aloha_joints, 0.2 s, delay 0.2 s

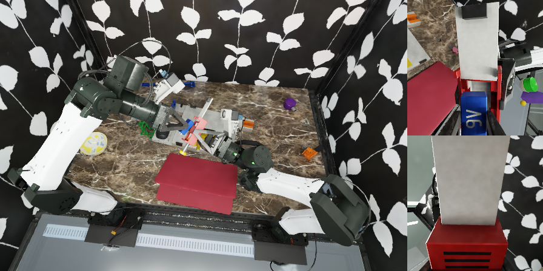R joints 51 74 31 76 -25 73, 176 19 375, 17 86 49, 58 31 -75, 50. L joints -33 77 105 -75 40 -12, 182 58 399, 7 -82 -56, -64 -47 61, 25. Camera -175 -28 909, 54 4 -84, 9 -100 2
[-0.577, 1.349, 1.825, -1.310, 0.698, -0.201, 0.26, 0.886, 1.297, 0.536, 1.326, -0.435, 1.277, 0.52]

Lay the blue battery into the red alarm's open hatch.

[-0.575, 1.356, 1.834, -1.303, 0.709, -0.198, 0.00, 0.886, 1.297, 0.536, 1.326, -0.435, 1.277, 0.09]
